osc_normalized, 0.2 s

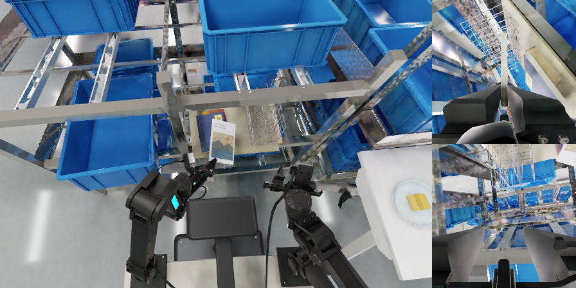R 272 -225 249, 89 -13 -43, 20 97 11, 47. L 368 9 82, 73 -66 -19, 15 42 -89, 8. Camera 71 20 979, 38 -2 -92, -5 -100 0

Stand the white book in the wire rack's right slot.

[0.046, 0.064, -0.015, 0.102, 0.172, -0.110, -0.06, -0.078, -0.015, -0.004, 0.132, -0.142, -0.109, 1.00]
